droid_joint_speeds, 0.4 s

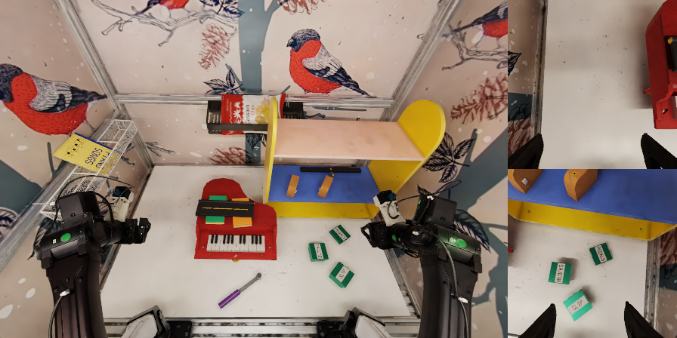R joints -25 63 79 -76 -19 -30, 237 -357 286, 56 9 -82, 17 -99 0, 62. L joints 26 62 77 -71 15 24, 242 375 283, 57 1 -82, -2 -100 -3, 89. Camera -50 21 875, 67 -1 -75, 0 -100 2

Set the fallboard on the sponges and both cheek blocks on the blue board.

[0.00, 0.00, 0.00, 0.00, 0.00, 0.00, 0.33, -0.04, 0.00, -0.02, 0.01, -0.01, -0.04, 0.05]
